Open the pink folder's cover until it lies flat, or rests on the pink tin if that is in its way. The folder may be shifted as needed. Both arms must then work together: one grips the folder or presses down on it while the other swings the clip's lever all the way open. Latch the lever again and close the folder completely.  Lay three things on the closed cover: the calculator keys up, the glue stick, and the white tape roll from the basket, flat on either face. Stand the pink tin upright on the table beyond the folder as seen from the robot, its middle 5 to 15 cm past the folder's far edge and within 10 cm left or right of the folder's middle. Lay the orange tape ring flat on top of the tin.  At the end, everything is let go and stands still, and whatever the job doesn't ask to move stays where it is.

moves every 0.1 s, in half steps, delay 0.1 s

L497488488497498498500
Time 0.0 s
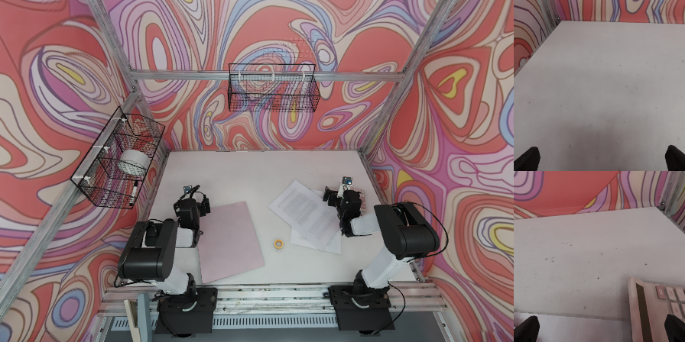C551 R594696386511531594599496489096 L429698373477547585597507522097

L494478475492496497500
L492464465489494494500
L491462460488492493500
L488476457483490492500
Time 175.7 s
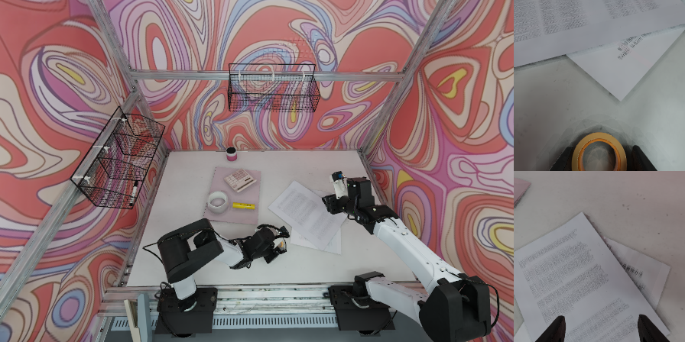C551 R574677362479568570595498531056 L528716329561570536550501413044

L499500502500500500494
L500500500500500500494
L500500500500500500494
L500500500500500500495
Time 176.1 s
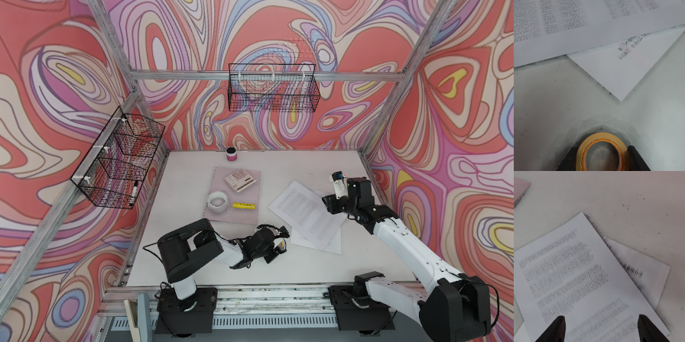C551 R574677362479568570595498531056 L528716329561570536550501413038

L500500500500500500495
L500500500500500500507
hold
hold
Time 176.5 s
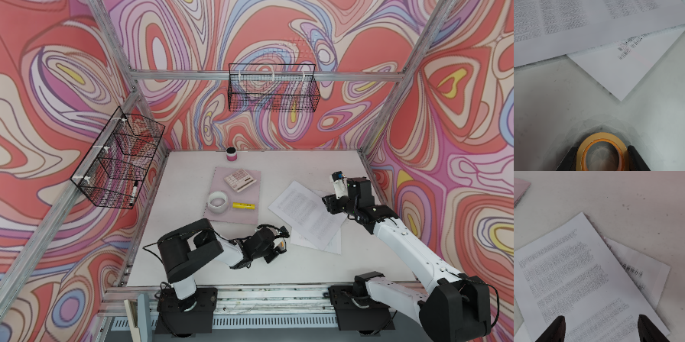C551 R574677362479568570595498531056 L528716329561570536550501413038

hold
L498464499
L498430499
L480402510500496500500
L466388521501490498500
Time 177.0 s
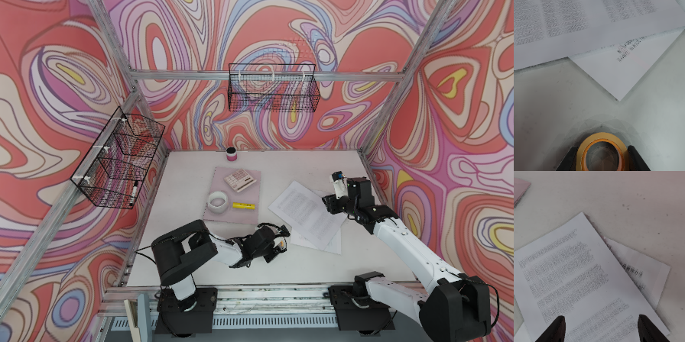C551 R574677362479568570595498531056 L528711329561571536550501413038

L441418527499486502500
L425452525495486506500
L420472524494486508500
L440482512494492508500
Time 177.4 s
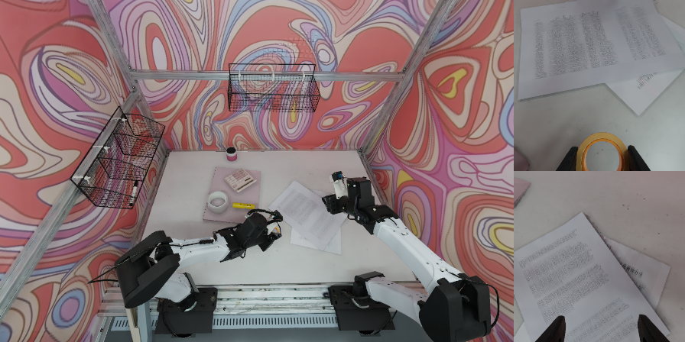C551 R574677362479568570595498531056 L520695336560567544559500419038

L446476514496494505500
L445470518498494503500
L437458532502490501500
L457458522503494500500
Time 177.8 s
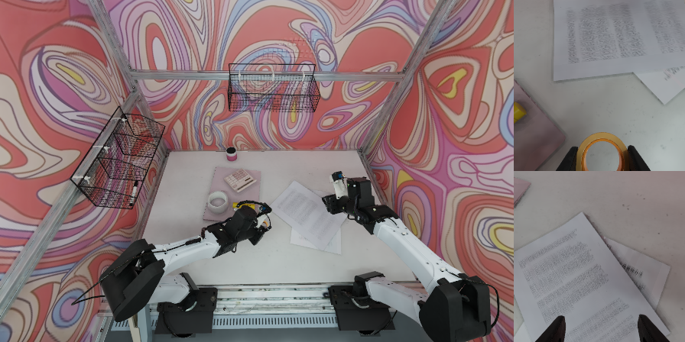C551 R574677362479568570595498531056 L509693342554570547566500425038

L465462528503494500500
L462468536501494498500
L451466550501490498500
L453468560504488498500
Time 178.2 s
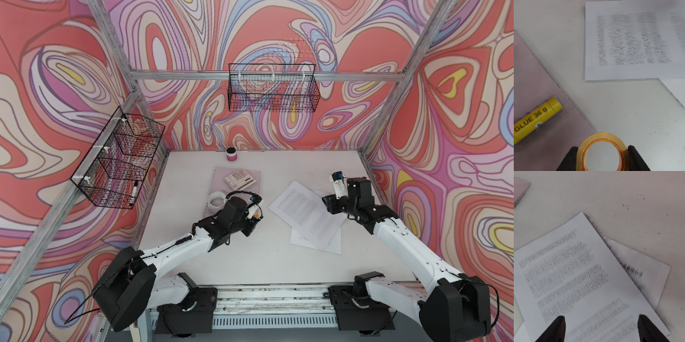C551 R574677362479568570595498531056 L501688349549570552572501431038

L463472563504490498500
L468482567503492500500
L481490544
L486490547501496498500
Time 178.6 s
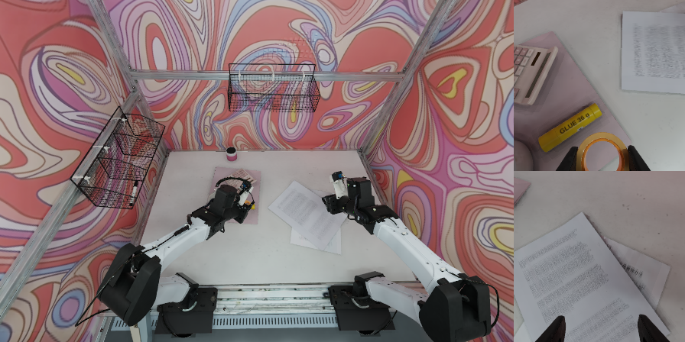C551 R574677362479568570595498531056 L492685360543570557579501439038

L488488557504496498500
L481490576505490497500
L486488563505494497500
L488484564508494496500
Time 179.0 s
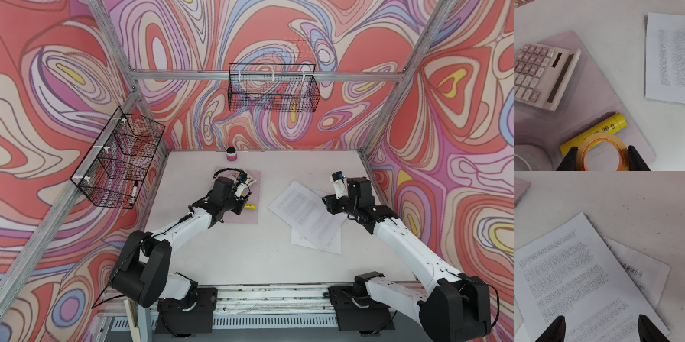C551 R574677362479568570595498531056 L487687370539571559583501444038

L489478573511494496500
L485480587511490496500
L488482570511492496500
L487482569511492496500
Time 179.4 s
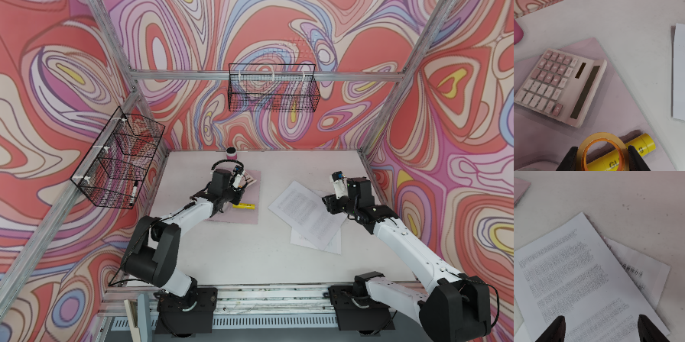C551 R574677362479568570595498531056 L484688381535571561587501450038

L485482574511490496500
L478482590511486496500
L483482573508488496500
L480484571508488496500
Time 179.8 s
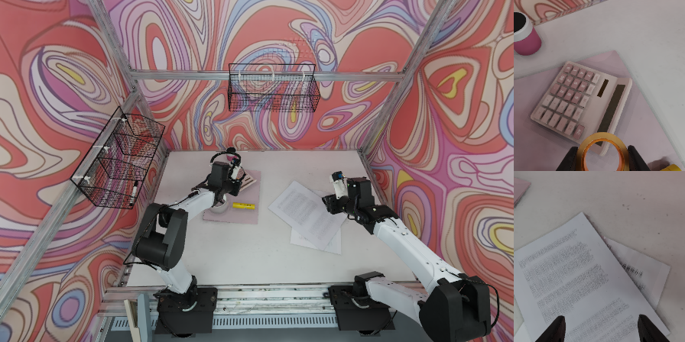C551 R574677362479568570595498531056 L480689392531570565590501456038

L479484575508486496500
L474486589507482498500
L478490570507484498500
L477490568507484498500
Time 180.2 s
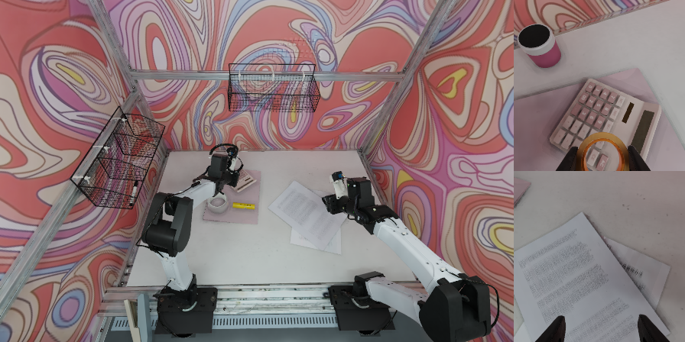C551 R574677362479568570595498531056 L476689404527568568593501462038

L473490570504484498500
L469490588505482497500
L474492566504484498500
L473500560501484498500
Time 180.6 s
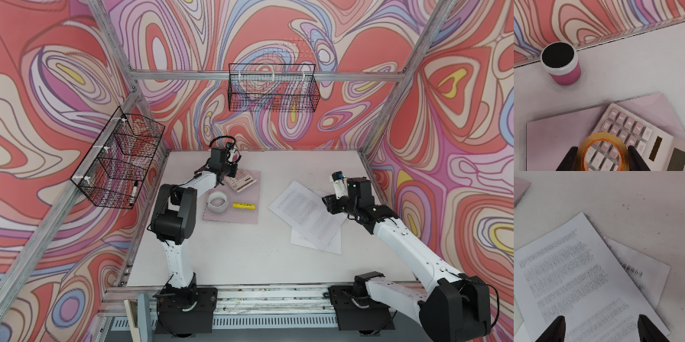C551 R574677362479568570595498531056 L472688416522566572595501470038

L475502561498484499500
L470500581501482498500
L473502560500484500500
L477506556498486499500
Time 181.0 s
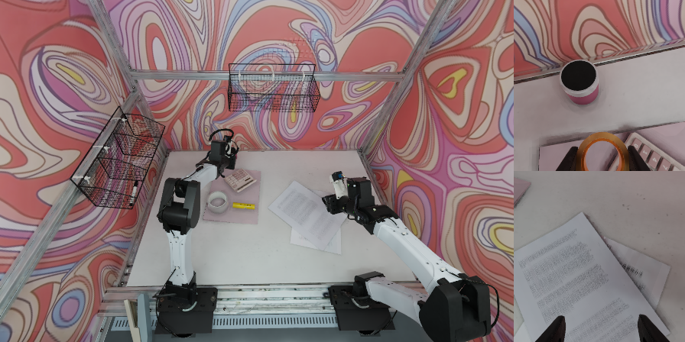C551 R574677362479568570595498531056 L468688428517565574597501477038

L483506558497488500500
L489502550498490499500
L494508541497494500500
L498512532496496499500
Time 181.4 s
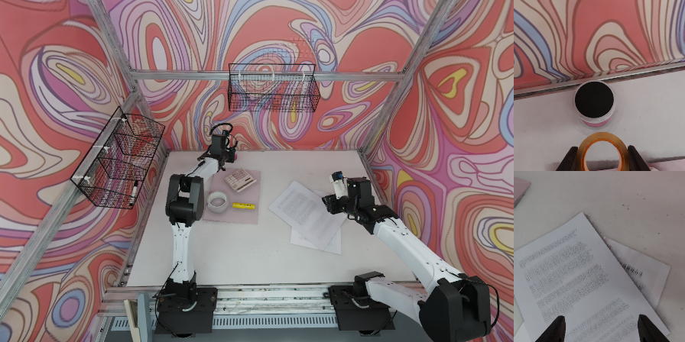C551 R574677362479568570595498531056 L466689438513565575598501482038

L500506526
L501508524
L500506523
L501504528
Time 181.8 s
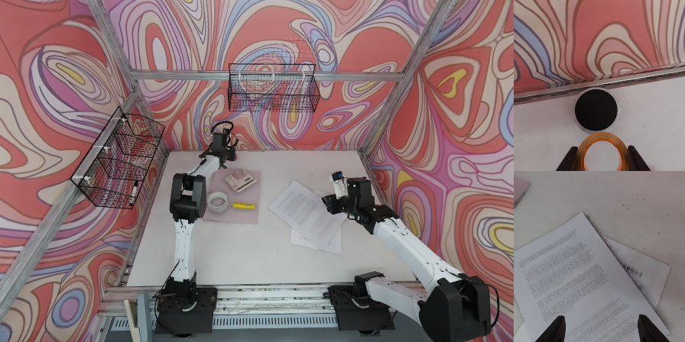C551 R574677362479568570595498531056 L466691442512565575599500483038

L501504518
L500506513
L500504513
L502502517
